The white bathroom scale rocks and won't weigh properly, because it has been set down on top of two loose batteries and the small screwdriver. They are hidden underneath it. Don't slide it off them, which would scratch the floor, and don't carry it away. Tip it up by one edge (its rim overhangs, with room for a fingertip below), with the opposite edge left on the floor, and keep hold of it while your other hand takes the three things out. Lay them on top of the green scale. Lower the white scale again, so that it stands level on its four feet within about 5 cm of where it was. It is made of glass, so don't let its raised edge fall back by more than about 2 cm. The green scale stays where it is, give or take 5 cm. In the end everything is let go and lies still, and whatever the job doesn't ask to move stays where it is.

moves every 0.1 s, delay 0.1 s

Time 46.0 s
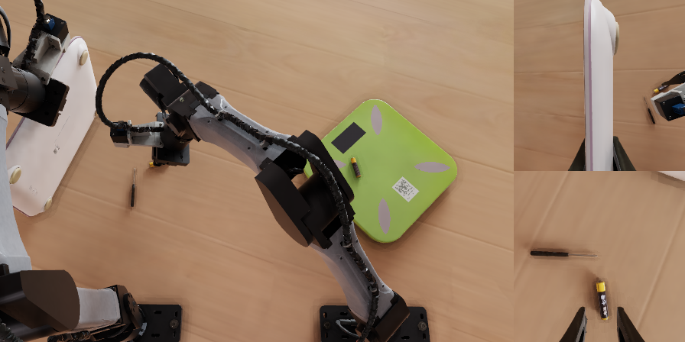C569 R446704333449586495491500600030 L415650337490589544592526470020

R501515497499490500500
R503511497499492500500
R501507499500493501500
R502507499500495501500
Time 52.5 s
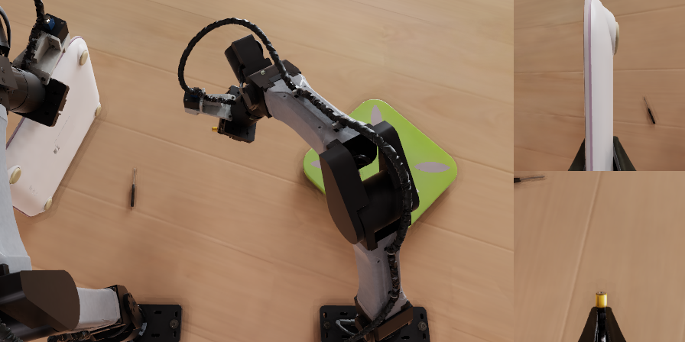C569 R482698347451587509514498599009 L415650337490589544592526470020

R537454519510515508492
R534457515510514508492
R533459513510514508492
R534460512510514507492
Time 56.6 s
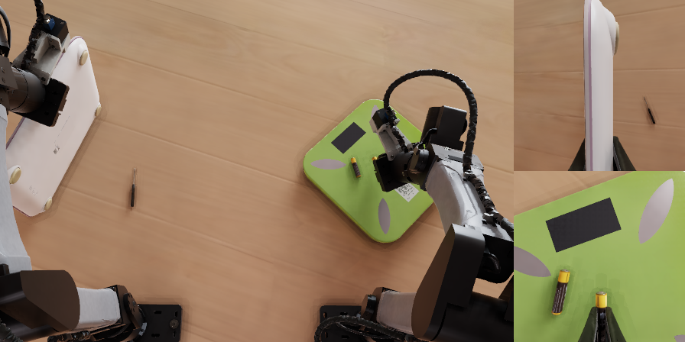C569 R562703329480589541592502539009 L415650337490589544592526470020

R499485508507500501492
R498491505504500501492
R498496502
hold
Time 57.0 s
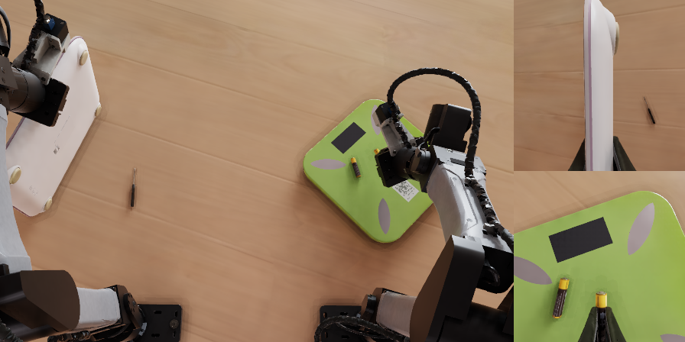C569 R562699332481586547592500539009 L415650337490589544592526470020

hold
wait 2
R500505500
R500512500
R500516500
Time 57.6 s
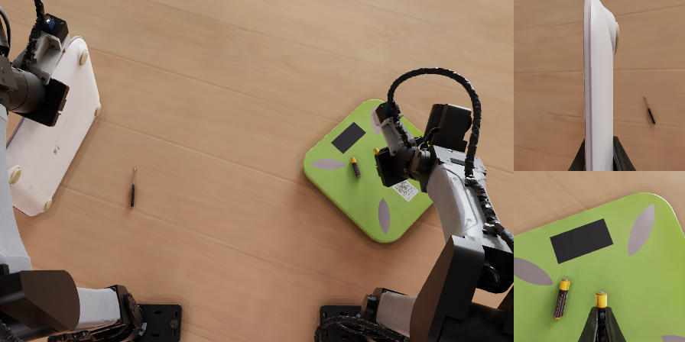C569 R562699332480586547592500539009 L415650337490589544592526470020

R499520499
R500518499
R500516500
R501512500
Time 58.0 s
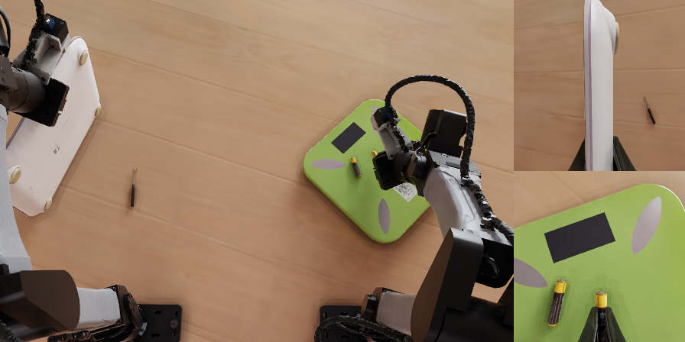C569 R562703332480586547592500539009 L415650337490589544592526470020

R500511500
R500509499499499500522
R499508499499499500522
R499508498498499500516
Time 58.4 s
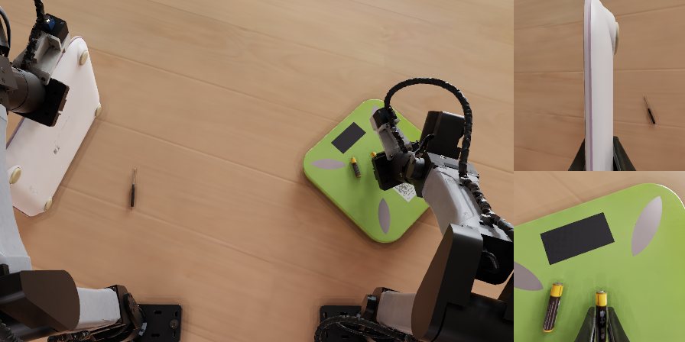C569 R562704332480585548592499539021 L415650337490589544592526470020

R499508497
R499508497
R500507497
R500498498501500499500
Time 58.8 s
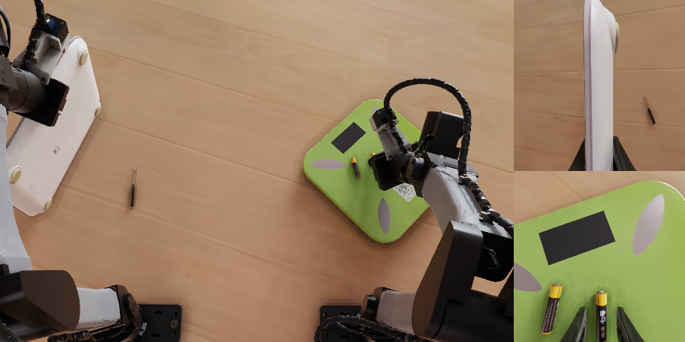C569 R562705332480586548592500539029 L415650337490589544592526470020

R501488499504500499500
R500475501507504498500
R500462503509507497500
R490462510506508499500
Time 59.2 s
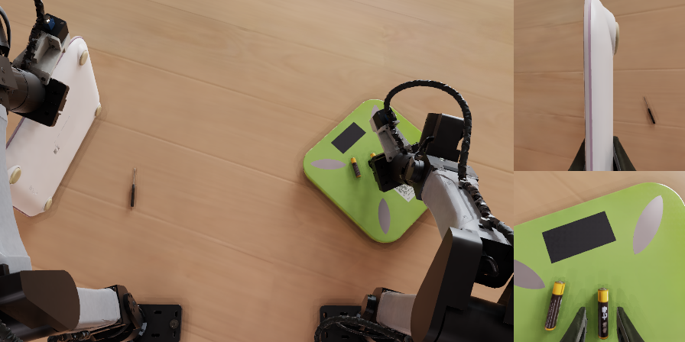C569 R562702332481584551593498538029 L415650337490589544592526470020

R481469517500508501500
R484482515497506501500
R484486518495508501500
R482492518492509501500
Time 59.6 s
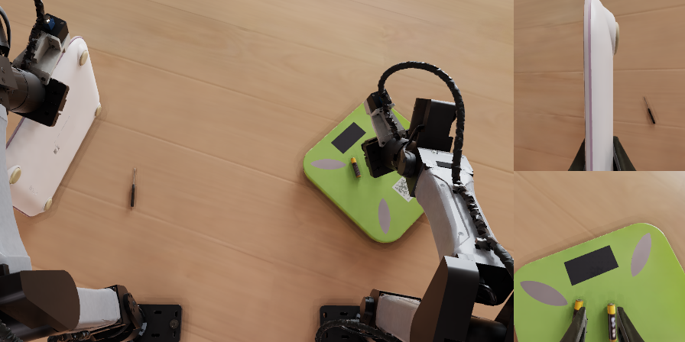C569 R556693336482582555594498535029 L415650337490589544592526470020

R472492522491509501500
R469490524492509500500
R468490521492510500500
R468491519492511499500
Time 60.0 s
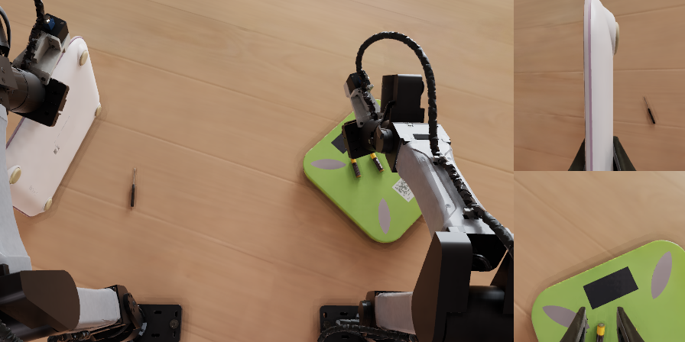C569 R545692343481586548595502532029 L415650337490589544592526470020

R481494512494510499500
R480495510495510498500
R476495509495510498500
R477494510496508497500
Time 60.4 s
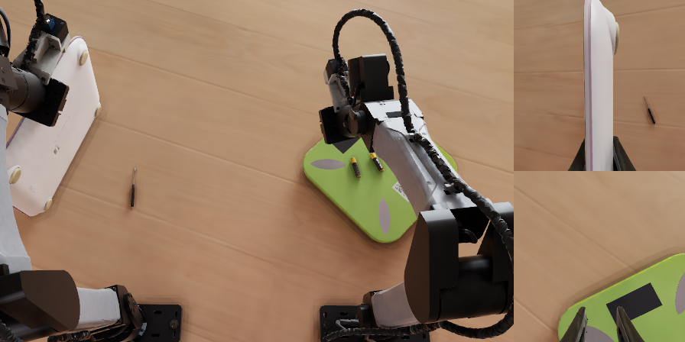C569 R535691348483589543596505527029 L415650337490589544592526470020

R473493510497507497500
R473494509497509497500
R477494508498508497500
R472495507498508497500
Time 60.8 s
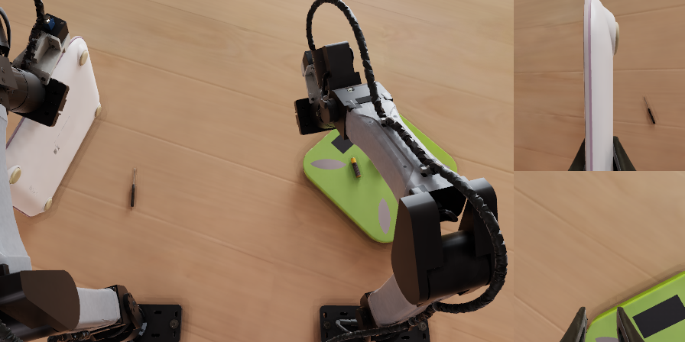C569 R524691350485590540597506524029 L415650337490589544592526470020

R471495506498509496500
R474494506499508496500
R470495504499508496500
R470496502499509496500
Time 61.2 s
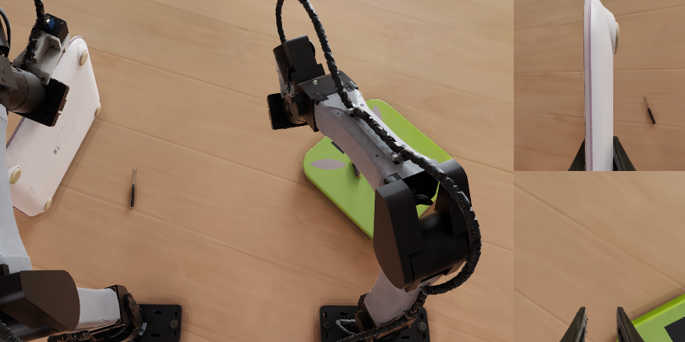C569 R513691352487591538598506520029 L415650337490589544592526470020

R473496503500508496500
R470496500500508496500
R470496498500509496500
R472495499501508496500
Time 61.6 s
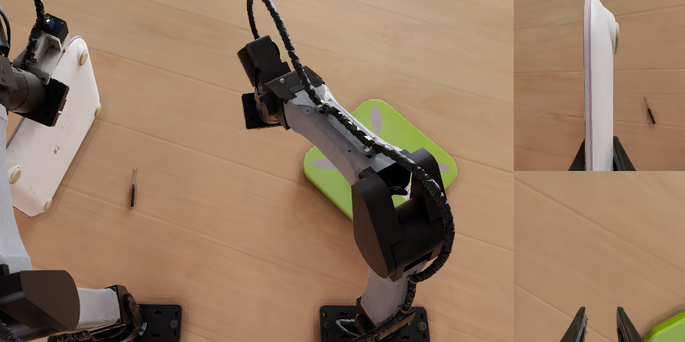C569 R501691351489592537598505517029 L415650337490589544592526470020

R469496496502508495500
R469497495502508495500
R471497496502508495500
R470498493503508495500
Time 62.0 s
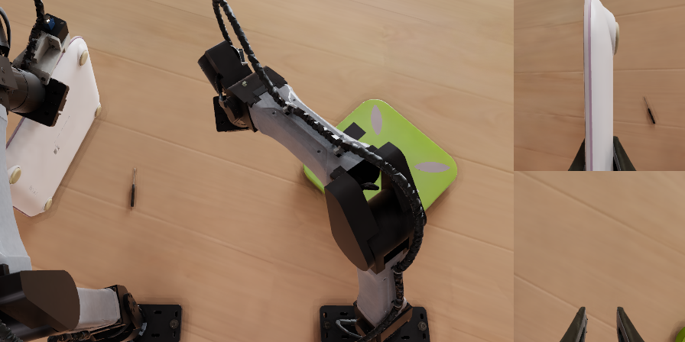C569 R489691349491592537599504514029 L415650337490589544592526470020

R470498491503508495500
R472498491504508495500
R470497489504508496500
R470498487505508496500
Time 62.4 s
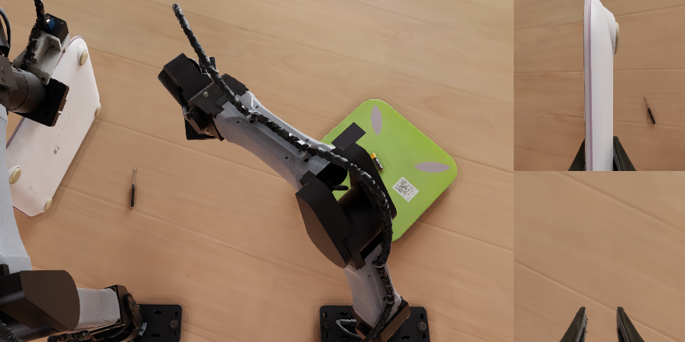C569 R476692345493592538599503511029 L415650337490589544592526470020

R472497488505508496500
R472498485506508496500
R472498484506508496500
R474498483506508496500
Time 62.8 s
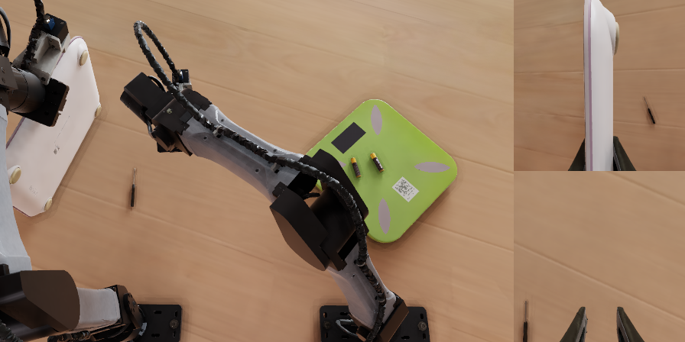C569 R464693339494592540600503508029 L415650337490589544592526470020

R473499481507507496500
R474499479507507496500
R475499479507507497500
R476499478508507497500
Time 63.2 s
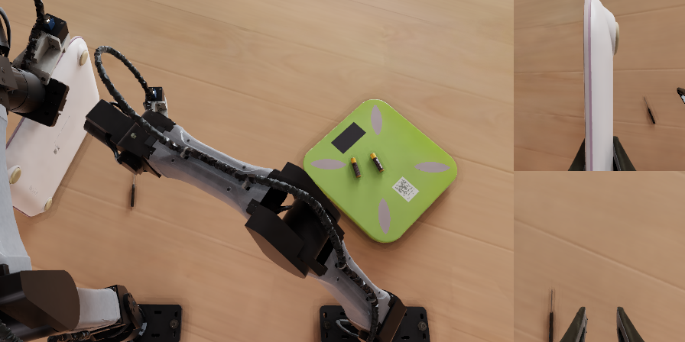C569 R452694331495591542600503505029 L415650337490589544592526470020

R477499477509507497500
R477499477509507498500
R478501477508505498500
R482503479508504497500
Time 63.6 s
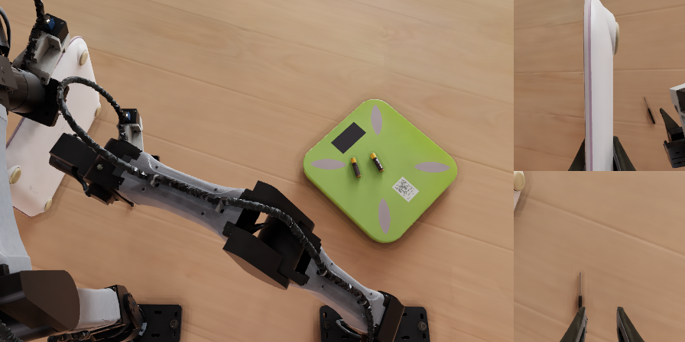C569 R441696322495589546600504503029 L415650337490589544592526470020

R487504484507503497500
R491503488507503496500
R494501492507503497500
R497502497506502496500
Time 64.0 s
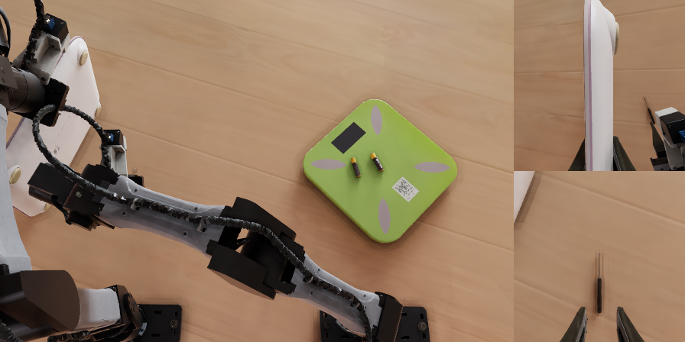C569 R435699315494588547600504504029 L415650337490589544592526470020

R501503500506502495500
R502504502505502495500
R503504502505502495500
R503504501505501495500
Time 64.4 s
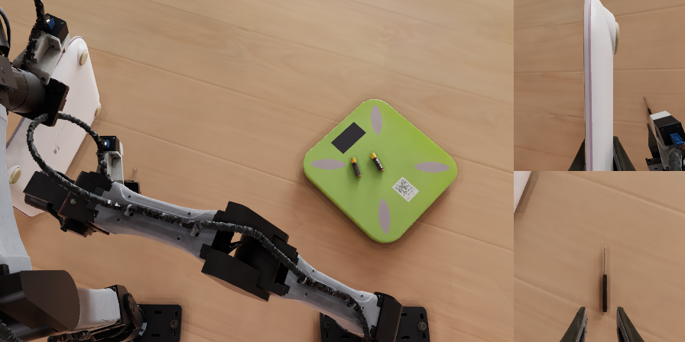C569 R433702313496588547600503503029 L415650337490589544592526470020

R502503500505501495500
R501503500505501495500
R502501501506501496500
R503499502506501496500
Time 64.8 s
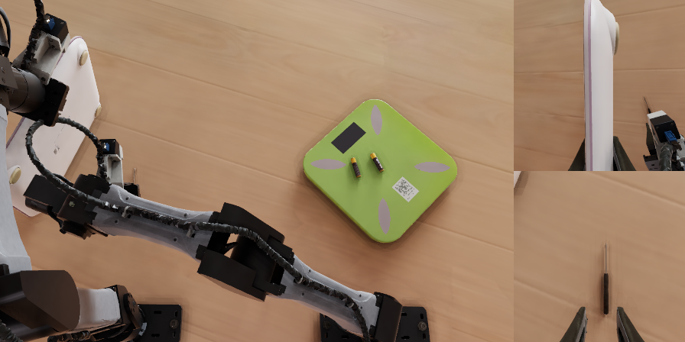C569 R433704313497588547600502504029 L415650337490589544592526470020

R504496502506501496500
R505497503506501496500
R505497503506501496500
R504497503505501496500
R504497502505501497500
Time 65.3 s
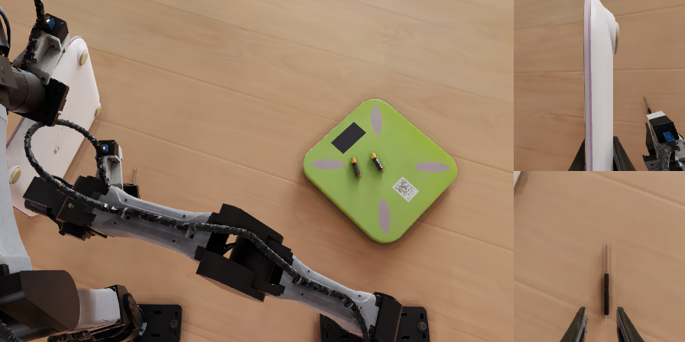C569 R433704313497588548600501504029 L415650337490589544592526470020

R503498502503501498500
R503498502
R502499501
hold
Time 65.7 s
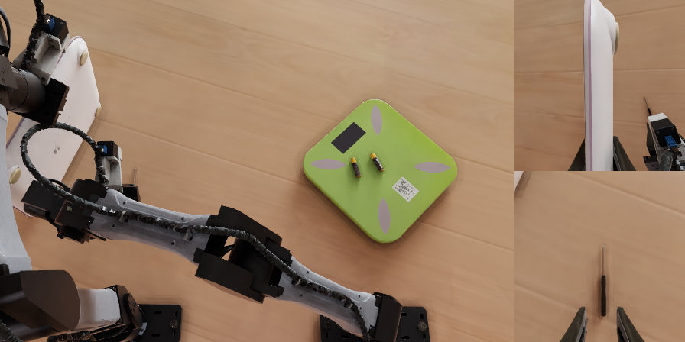C569 R433704313500586551600499503029 L415650337490589544592526470020

hold
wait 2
R500507500
R501513500
R501514500
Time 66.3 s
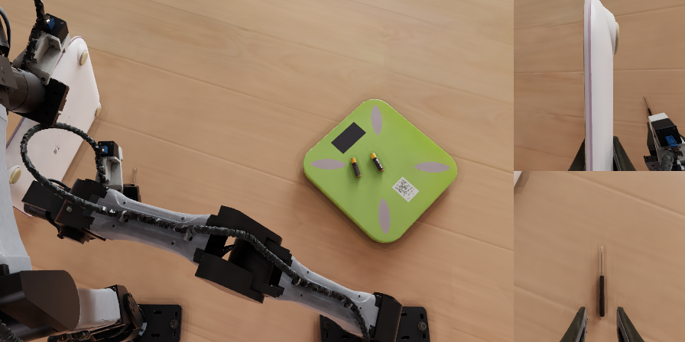C569 R434704313500586551600498503029 L415650337490589544592526470020

R499513501
R497510502
R497510502
R498511502
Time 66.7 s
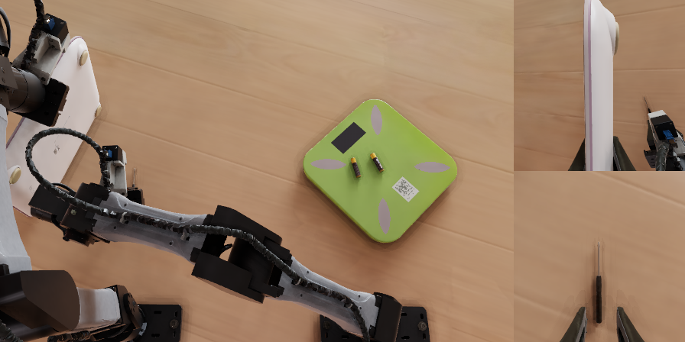C569 R435708313501586551600497503029 L415650337490589544592526470020

R498510502
R498509502
R499509501
R499509501
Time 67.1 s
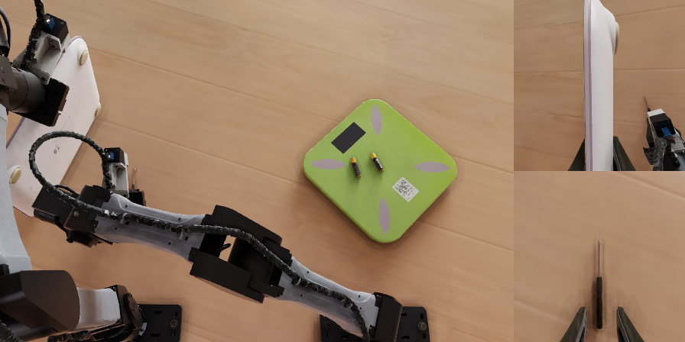C569 R435710313501586551600497503029 L415650337490589544592526470020

R500510501
R500509501
R499507501
R499506501
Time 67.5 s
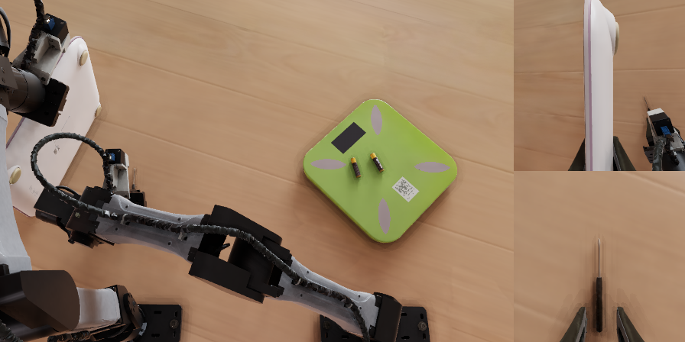C569 R435711313501586551600498503029 L415650337490589544592526470020

R500506501
R500506501
R500506501
R501506501
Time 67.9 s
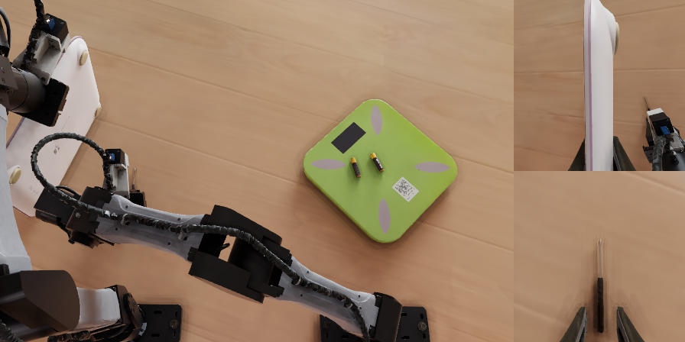C569 R434712313500586551600498503029 L415650337490589544592526470020

R501505501
R501503501
R501503500
R501503499
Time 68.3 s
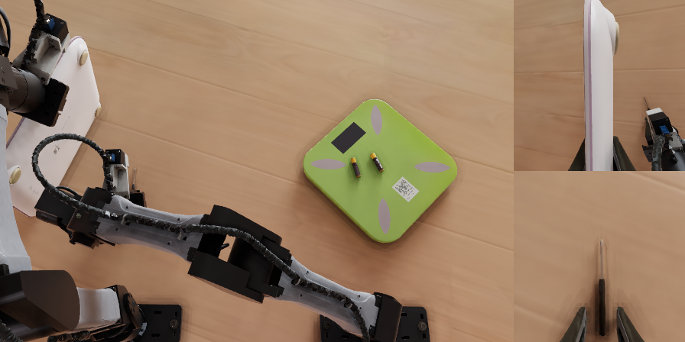C569 R434712313500586552600499503029 L415650337490589544592526470020

R501503498
R501503498
R501503499
R501503499
R501503499
R501503498
R501503498
R501503498499500499471
R501502498499500499471
R503502498499500498489
R504503498
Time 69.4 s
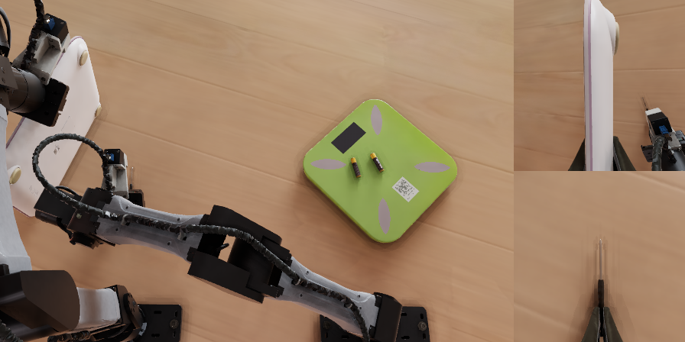C569 R433712313498585552600501503005 L415650337490589544592526470020

R504503498
R504502499
R503502499
R503502498
R503502498
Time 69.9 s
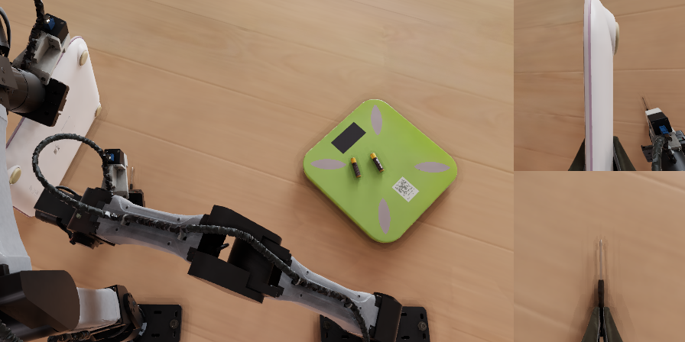C569 R433712313498585552600500503005 L415650337490589544592526470020

R503502499
R503502499
R502502499
R502502499
R502502499
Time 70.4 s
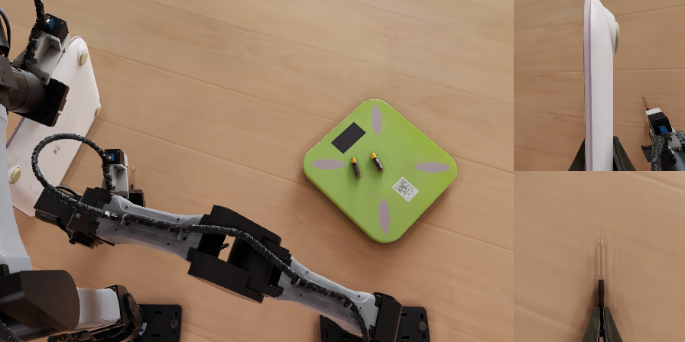C569 R434712313499586552600499503005 L415650337490589544592526470020

R501502500
R501502500
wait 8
R500490500501500502496
R499479500501500504496
R503464504502502507496
R506449508503504510496
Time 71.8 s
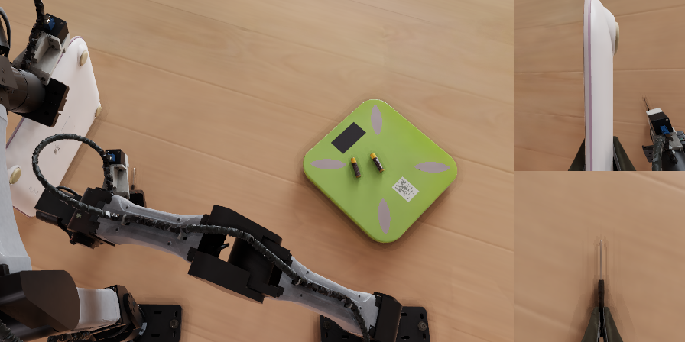C569 R434712313500586551600499503005 L415650337490589544592526470020

R516438519504508512496
R522427532506512515495
R511429532508510517496
R496434525510507518496
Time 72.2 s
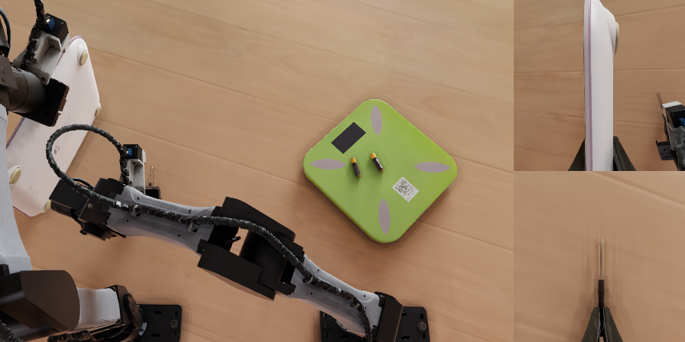C569 R445709315506588547600495497005 L415650337490589544592526470020

R497442523510507517496
R505447524510509515496
R515445532510512515496
R519440537511514516496
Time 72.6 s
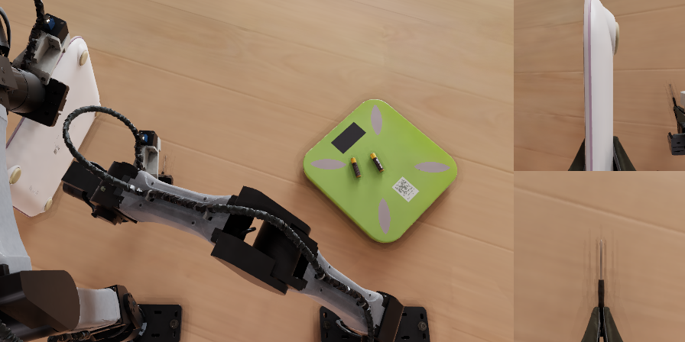C569 R451706319509588547599495490005 L415650337490589544592526470020

R522439539512514517496
R523441536512514516496
R523444533512513515496
R522445533513514515495
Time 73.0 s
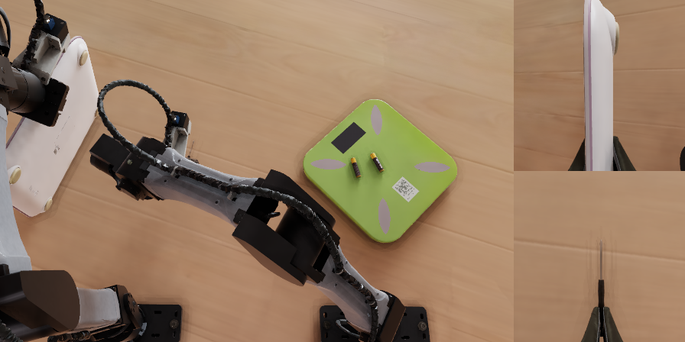C569 R464702327515588545597496476005 L415650337490589544592526470020

R524447532513514514496
R525447531514514514496
R527448529514514514496
R529449528515514513496
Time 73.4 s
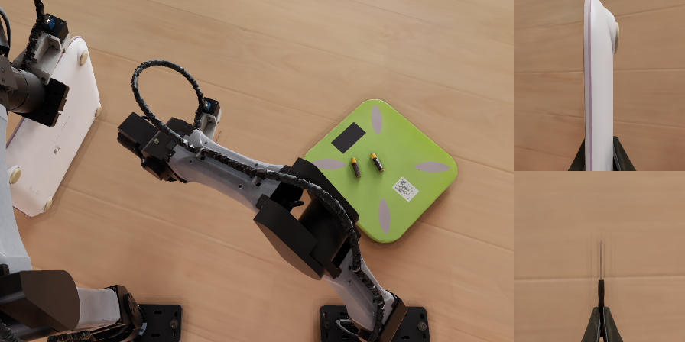C569 R477700332521588542593496463005 L415650337490589544592526470020

R529450527515514513496
R529451526516514512496
R530452526516514512496
R531453525517514512495
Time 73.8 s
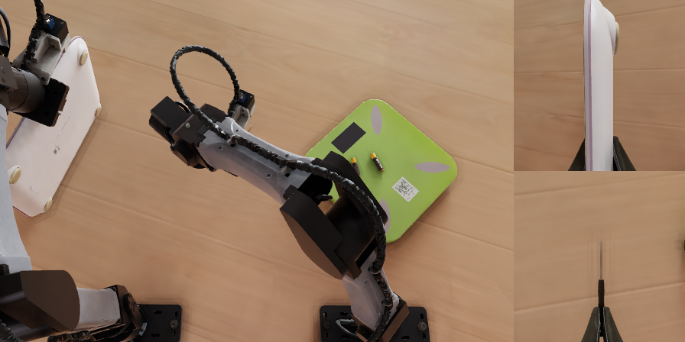C569 R491698335526588539587496451005 L415650337490589544592526470020

R532454524517515511496
R531456523518515511496
R531457520518515510496
R534459518518514509496
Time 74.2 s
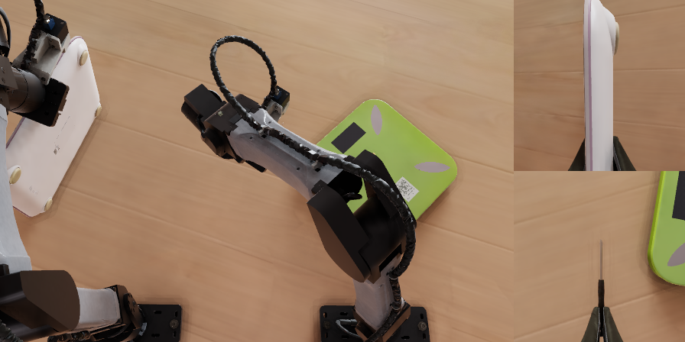C569 R505696336531588535579497439005 L415650337490589544592526470020

R533459518518514508496
R534459517519515508496
R534461516519515507496
R534462514519514506495
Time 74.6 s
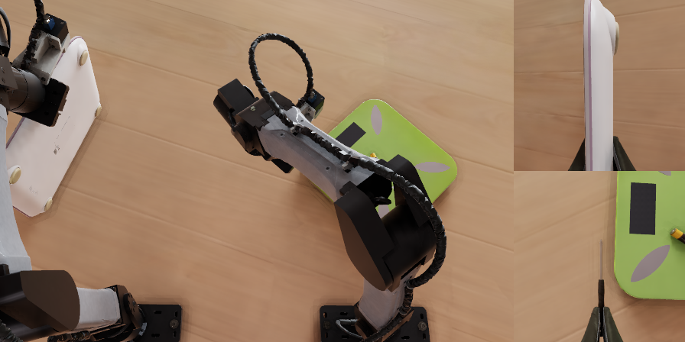C569 R519695334535589530570497428005 L415650337490589544592526470020

R534464513519514506496
R535465511519515505496
R533466511519514505496
R534467509520515504496
